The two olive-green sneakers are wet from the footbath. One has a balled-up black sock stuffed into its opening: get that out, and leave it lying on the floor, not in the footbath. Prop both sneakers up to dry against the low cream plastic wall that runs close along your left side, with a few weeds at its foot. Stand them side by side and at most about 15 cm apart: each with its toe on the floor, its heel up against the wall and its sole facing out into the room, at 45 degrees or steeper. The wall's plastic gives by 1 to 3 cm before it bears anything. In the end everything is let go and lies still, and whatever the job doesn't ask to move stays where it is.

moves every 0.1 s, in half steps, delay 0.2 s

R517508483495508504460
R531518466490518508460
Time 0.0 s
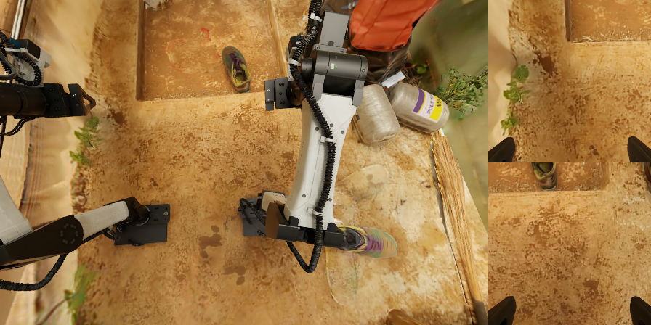C575 R533612326497589545600499509094 L396610316496587549600500508094

R548526448485528511469
R553532435482534515488
R537522440486526512494
R534518438488528514500
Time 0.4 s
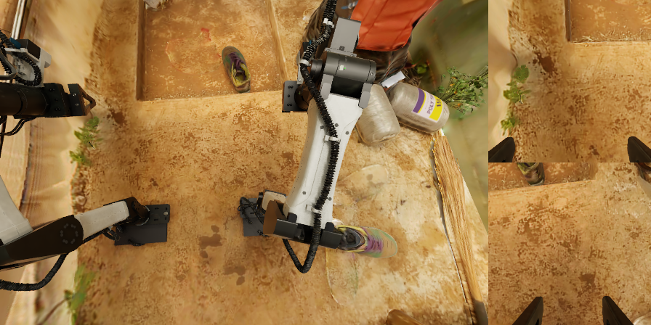C575 R542616322501592540600501496043 L396610316496587549600500508094

R536518435488530514500
R531518441489526512500
R532520437489526512500
R533522435489526512500
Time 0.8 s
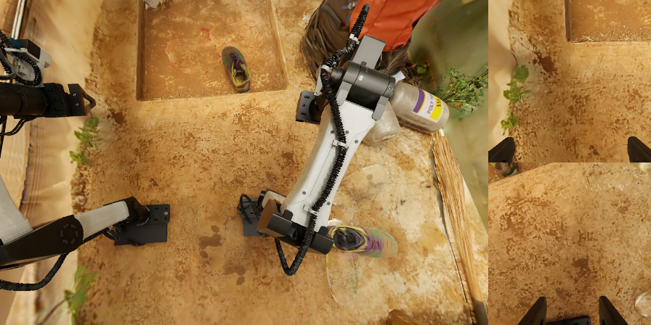C575 R552619315504594535597504477043 L396610316496587549600500508094

R524518441492522511500
R525520440489524512500
R526522438489524512500
R520520443489522512500
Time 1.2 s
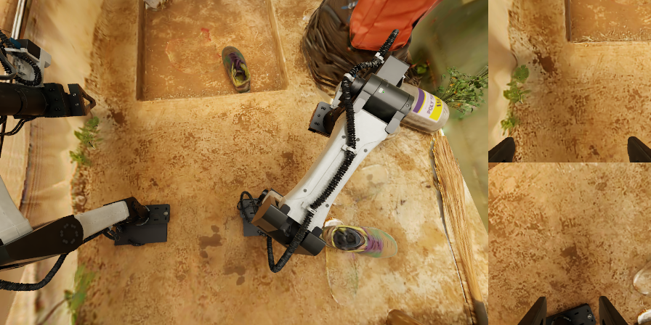C575 R560623307506595529592506462043 L396610316496587549600500508094

R524524438488524514500
R523528436486526512500
R521528439486524512500
R523532436485526514500
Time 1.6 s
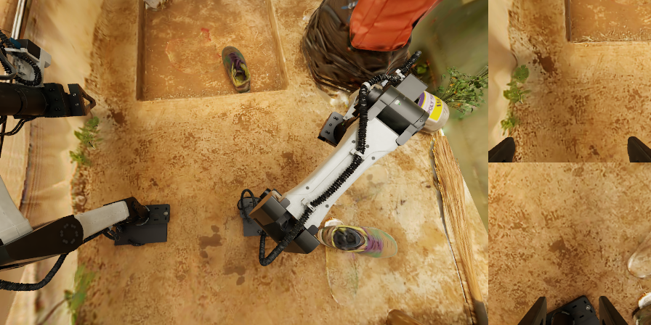C575 R566625300508596525585507448043 L396610316496587549600500508094

R527532431484528513500
R526534432482526515500
R527536431484528513500
R531536429483528510500
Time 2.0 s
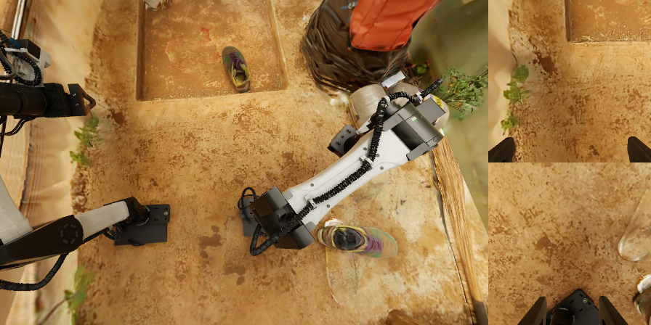C575 R573629291509598520575507434043 L396610316496587549600500508094

R529532430484526508500
R531532429486528510500
R533532425490530508500
R530530433491526506500
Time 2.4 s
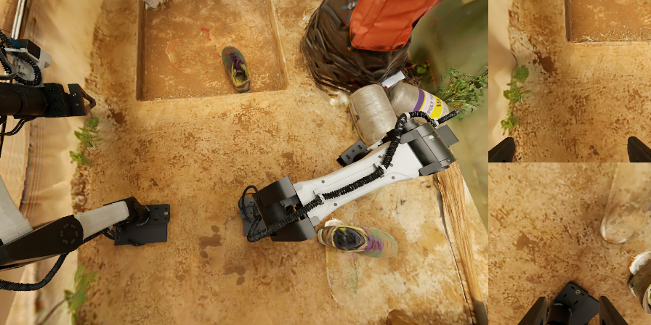C575 R580633279507599512560505420043 L396610316496587549600500508094

R527530431493526507500
R526530428493526507500
R523530428493526507500
R517532424491528509500
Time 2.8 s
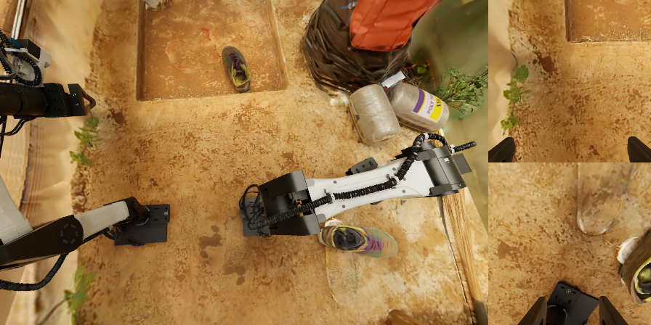C575 R586637268507599508544504410043 L396610316496587549600500508094

R511532422493528510500
R508532423492528511500
R504534417494528513500
R501534418494526513500
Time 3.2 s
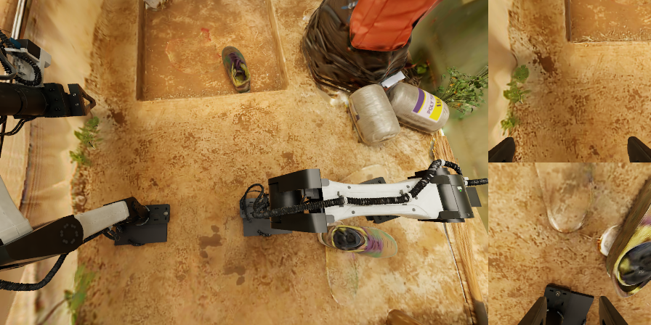C575 R590641255506600504526502404043 L396610316496587549600500508094

R498534416495528511500
R493534417495526511500
R490534420495526511500
R488532426495522511500
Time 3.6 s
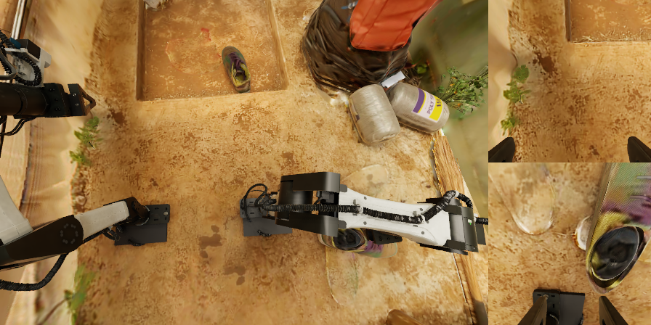C575 R592645241504600501509501400043 L396610316496587549600500508094

R488526448496516509500
R487522459498512510500
R485520465499510509500
R485520465499510509500
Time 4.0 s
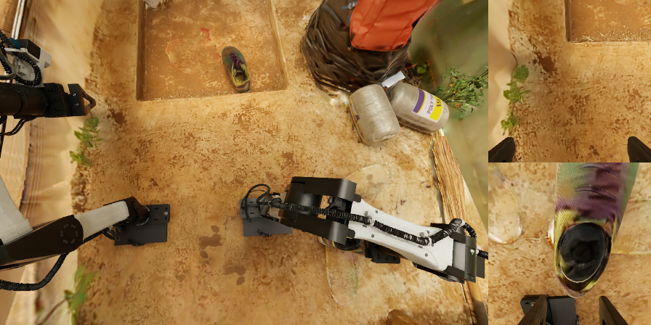C575 R592648231503600499496499400043 L396610316496587549600500508094

R485518470499508509500
R484516477499506509500
R484514484500502510500
R484504501504502508500
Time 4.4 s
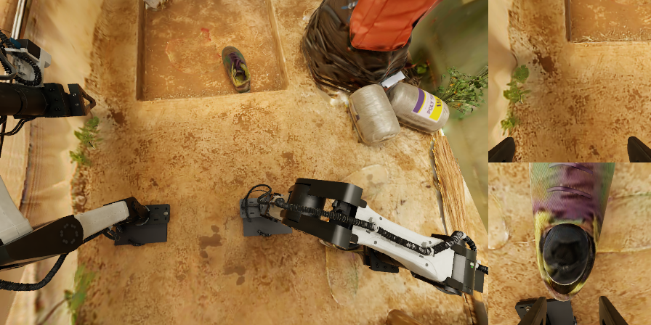C575 R592650226502600497490498401043 L396610316496587549600500508094

R487496515507504505500
R487494515507502505500
R485494514505502506500
R485494511505502506500
